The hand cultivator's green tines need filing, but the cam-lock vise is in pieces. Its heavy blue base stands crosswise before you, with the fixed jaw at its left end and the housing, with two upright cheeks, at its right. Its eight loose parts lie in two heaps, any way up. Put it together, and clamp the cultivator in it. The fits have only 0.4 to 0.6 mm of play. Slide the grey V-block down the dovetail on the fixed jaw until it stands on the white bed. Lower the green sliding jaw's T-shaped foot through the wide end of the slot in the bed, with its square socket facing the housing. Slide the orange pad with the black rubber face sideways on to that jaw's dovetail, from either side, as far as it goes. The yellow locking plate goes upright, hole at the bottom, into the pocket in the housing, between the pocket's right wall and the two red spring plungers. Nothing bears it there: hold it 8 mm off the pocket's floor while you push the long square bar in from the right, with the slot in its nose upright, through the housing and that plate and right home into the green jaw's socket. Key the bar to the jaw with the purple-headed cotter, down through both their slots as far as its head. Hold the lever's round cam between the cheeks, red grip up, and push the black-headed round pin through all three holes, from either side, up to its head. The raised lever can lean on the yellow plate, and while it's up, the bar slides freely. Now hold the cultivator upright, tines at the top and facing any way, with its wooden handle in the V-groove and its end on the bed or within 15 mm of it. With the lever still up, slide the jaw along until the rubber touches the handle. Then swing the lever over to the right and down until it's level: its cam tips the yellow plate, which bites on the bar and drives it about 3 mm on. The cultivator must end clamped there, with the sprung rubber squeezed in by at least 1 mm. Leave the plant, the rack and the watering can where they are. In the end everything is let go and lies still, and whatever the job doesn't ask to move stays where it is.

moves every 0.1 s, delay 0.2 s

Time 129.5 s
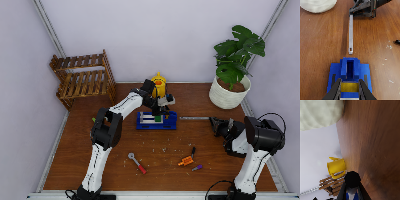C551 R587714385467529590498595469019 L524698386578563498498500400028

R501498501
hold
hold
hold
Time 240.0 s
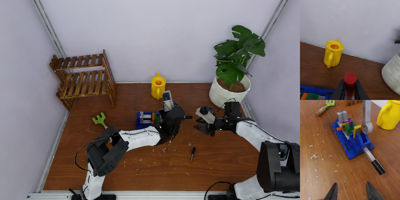C551 R554691363424554536543500590044 L523669385506516599595470499015

L501497501
L501497501
L500497501
L500497501
L500498500
L500497500
L500498500
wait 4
L499500500
L498502500
L497505501
L496507501
L496508501
L495511500
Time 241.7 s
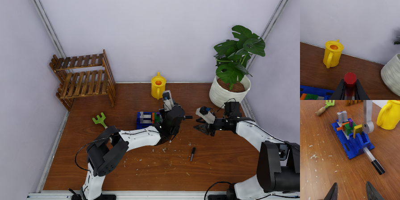C551 R554691363424554536543500590044 L523668385506515599595468499015

L495514500
L496514499
L497512499
L498511499
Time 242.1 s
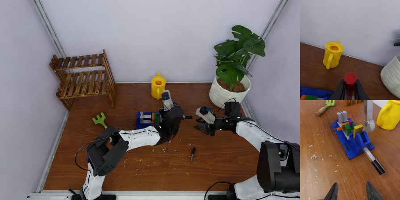C551 R554691363424554536543500590044 L522668386506514599594467499015

L498511499
L498511499
L498510499
L499506500
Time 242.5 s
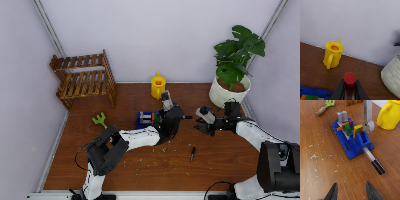C551 R554691363424554536543500590044 L522669386506514599595467499015

L500502500
hold
hold
hold
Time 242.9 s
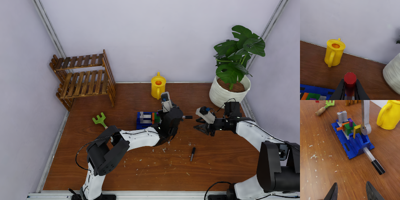C551 R554691363424554536543500590044 L521671386506515599595468499015

L499500500
L499501500
L498502500
L496504501
L496504501
L496504501
L497503501
L498503500
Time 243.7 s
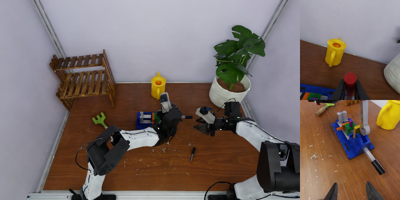C551 R554691363424554536543500590044 L520672386506515599595469499015

L499504500
L499505500
L499507500
L498508500
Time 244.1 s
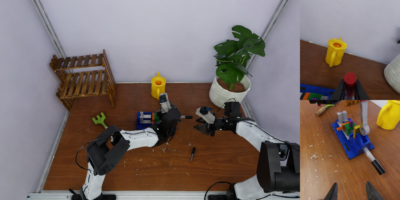C551 R554691363424554536543500590044 L520673386506515599595468499015

L498509500
L498509500
L499509500
L499509501499500503490
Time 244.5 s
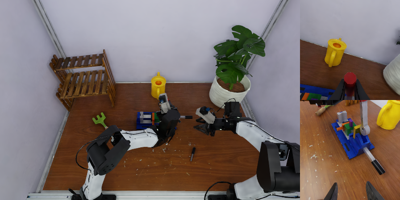C551 R554691363424554536543500590044 L520673386506513599594466499015

L499509500499500503490
L499509500498500503490
L498509500498500503490
L499508500498500504490
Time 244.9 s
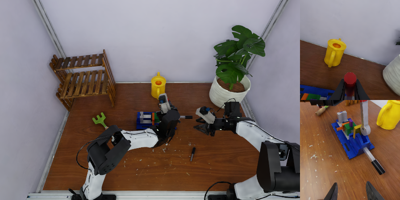C551 R554691363424554536543500590044 L520673386506513599594466498015

L499508500498500503490
L499508500498499503490
L499508500498499503490
L499508500498499503490
L499508500498499503490
L499507500498499503490
L498507500498499503490
L499507500498499503490
L499507500498499503490
L498506500498500503490
L498506499
L498506499
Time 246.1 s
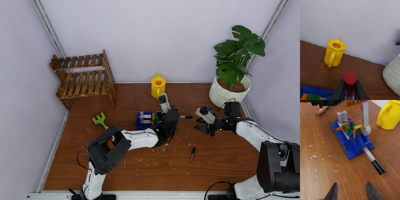C551 R554691363424554536543500590044 L520673386506512599594466498015

L498506499
L498506499
L498506499
L498506499
L498505499
L498505499
L498505499
L499503499
L500500499
L502495499
L503490498498500502490
L506486497497500502490
L509482495496501501490
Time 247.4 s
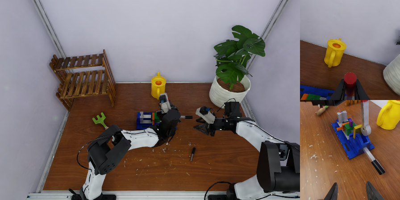C551 R554691363424554536543500590044 L520673387506514599595467499015

L509480494497501500490
L507479494498501499490
L505480494
L504480494501501496490
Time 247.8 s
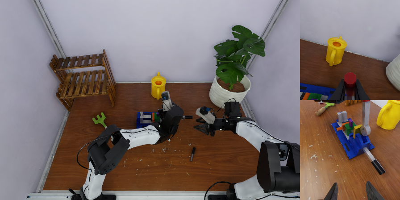C551 R554691363424554536543500590044 L521673387505519598596472501015

L504480494502501495490
L505478496504501494490
L508473496506501491490
L508473496506501491490
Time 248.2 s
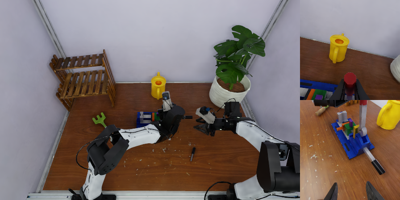C551 R554691363424554536543500590044 L520674387503524597597477502015

L508474496506501492490
L507474496505501492490
L507475497505501492490
L507475497505501492490
L506476497505501492490
L506476497505501492490
L505477498505501492490
L505478499505501492490
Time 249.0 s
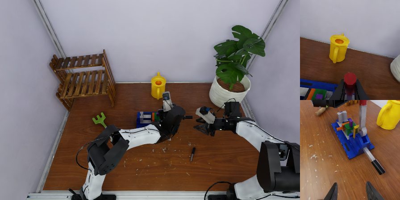C551 R554691363424554536543500590044 L521674386503524597597477502015

L504478500505501492490
L504479500504501492490
L504479500504501492490
L504479500504501492490
L504480501505500492490
L504481501504500492490
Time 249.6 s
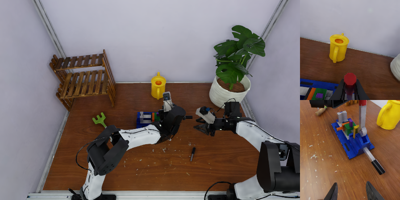C551 R554691363424554536543500590044 L521674386504524597598478502015

L502488503503500495490
L492524511496498507490
L489558515490497517490
L491566513488497520490
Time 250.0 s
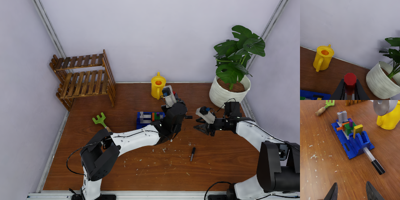C551 R554691363424554536543500590044 L526653382511509599589455494015

L497561506489499519490
L501547501491500515490
L500526499494501510490
L500507499498500504490
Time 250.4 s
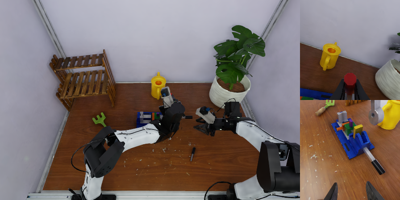C551 R554691363424554536543500590044 L523666386507517598594467500015

L500498499
L500496499
L499496500
L499496500
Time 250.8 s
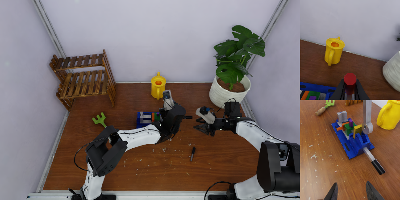C551 R554691363424554536543500590044 L523669385506520598596471500015

L499496500
L499496500
L499496500
L499496500
L499496500
L499496501
L499496500
L500497500
L502495499498501498490
L504493498496502497490
L504493498496503498490
L504492499497503497490
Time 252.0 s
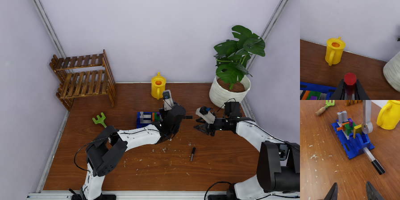C551 R554691363424554536543500590044 L522670385505521598596471501015

L503493498498502498490
L503492498499502498490
L503490499500502497490
L503489500500502497490
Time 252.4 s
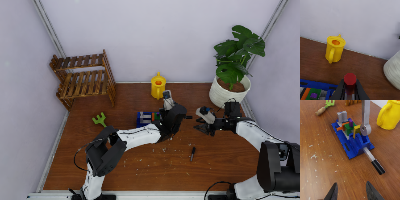C551 R554691363424554536543500590044 L523670385506524597596471501015

L503490500500502497490
L502492499
L501497499
hold
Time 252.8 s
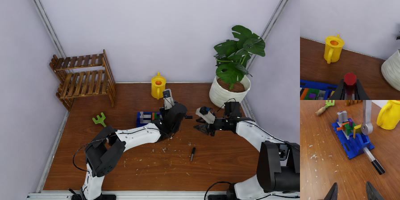C551 R554691363424554536543500590044 L523668385508524597595469500015

L500503500
L500503500
L500503500
L500502500
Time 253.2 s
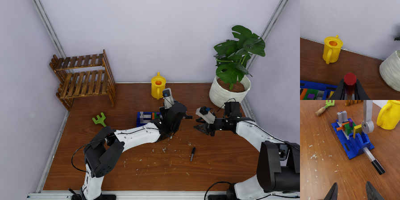C551 R554691363424554536543500590044 L524667385509524597595468499015

L500502500
L500502501
L500502501
L500502500
L500502500
L499504501
L498505501
L498508501
L497510501
L497511501
L497512501
L496511502
L497510502
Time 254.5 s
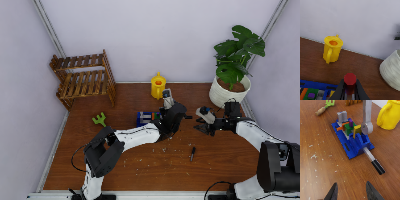C551 R554691363424554536543500590044 L523668385509524597595468499015

L498509501
L498508501
L499508501
L499508500
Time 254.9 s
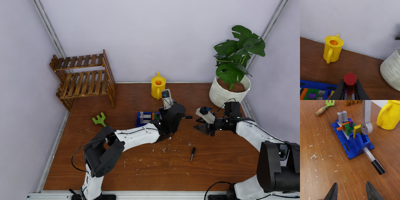C551 R554691363424554536543500590044 L523668385509524597595468499015

L498508501
L499508501
L499505501
L500504501
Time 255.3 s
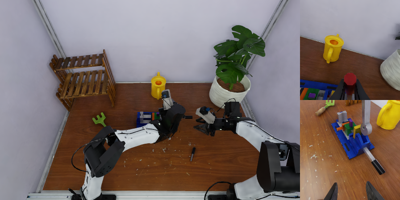C551 R554691363424554536543500590044 L523670385509524597595468499015

L501504500
L500504500
L500504500
L500504500
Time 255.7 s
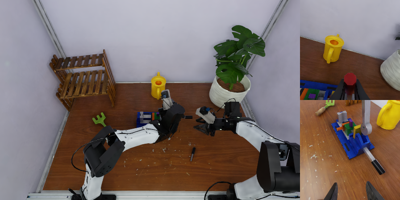C551 R554691363424554536543500590044 L522669385509523597595467499015

L501503500
L501503500
hold
hold
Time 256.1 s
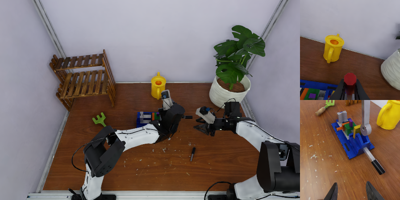C551 R554691363424554536543500590044 L522670385509524597595468499015

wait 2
L499499500
hold
L498501501
L497502502
L495504502
L494504503
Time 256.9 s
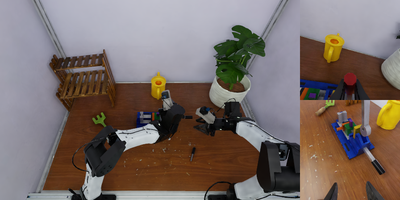C551 R554691363424554536543500590044 L522671385509524597595468499015

L495504503
L496502503
L498501502
L499502501
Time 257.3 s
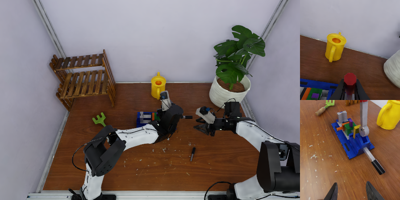C551 R554691363424554536543500590044 L521673386509525597595469499015

L499503501
L498504501
L498505501
L497506501
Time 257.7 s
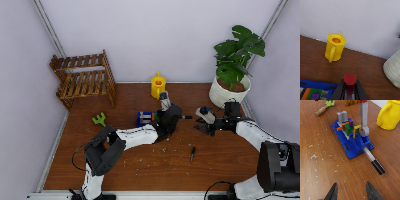C551 R554691363424554536543500590044 L521673386509524597595468499015

L497507501
L497507501
L497507501
L497507501
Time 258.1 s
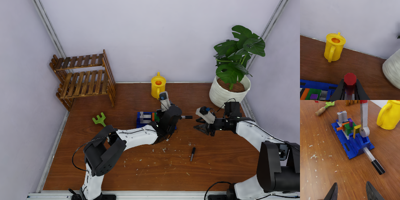C551 R554691363424554536543500590044 L521673386510523597594467498015

L497507501
L497507501
L497507502
L497506501
